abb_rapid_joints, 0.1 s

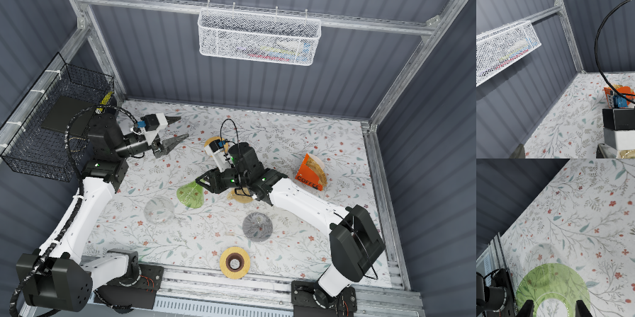R joints 48 97 70 -8 -27 24, 265 103 210, 15 86 -49, 68 -45 -58, 31. L joints -1 66 56 5 55 23, 330 163 369, 55 -83 -5, -79 -51 -33, 51. Camera -124 -23 956, 54 3 -84, 10 -100 3
T_ROB_R: MoveAbsJ [47.9,96.6,70.4,-8.0,-27.3,23.5], vmax, fine, tool0;
T_ROB_R: g_MoveTo 30.8;
T_ROB_L: MoveAbsJ [-1.1,65.6,56.4,5.0,55.3,23.1], vmax, fine, tool0;
T_ROB_L: g_MoveTo 50.9;

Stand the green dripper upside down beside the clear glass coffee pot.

T_ROB_R: MoveAbsJ [57.4,93.3,62.0,-10.2,-6.6,10.1], vmax, fine, tool0;
T_ROB_R: g_MoveTo 0.0;
T_ROB_L: MoveAbsJ [-2.0,65.1,61.5,-10.5,53.5,6.0], vmax, fine, tool0;
T_ROB_L: g_MoveTo 52.2;
